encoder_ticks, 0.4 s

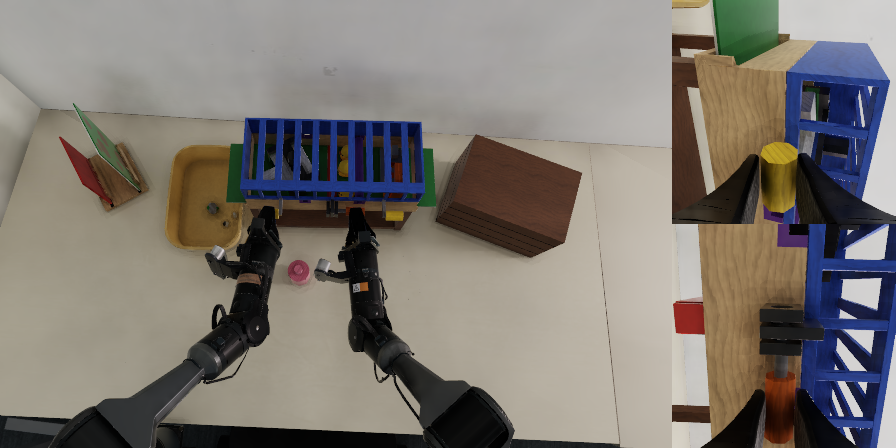R joints 41 113 -54 41 -60 -111, 451 -57 192, 99 14 -4, 4 0 100, 16. L joints -39 100 -51 -56 -40 -53, 434 106 210, 96 -7 -28, 28 1 96, 19. Camera 195 -3 1002, 28 -2 -96, 5 -100 3
2519,3333,1433,2510,1364,783,16,1605,3189,1467,1408,1591,1444,19

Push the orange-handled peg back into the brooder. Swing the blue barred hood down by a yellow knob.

2538,3346,1408,2522,1366,770,10,1604,3203,1465,1426,1575,1425,14
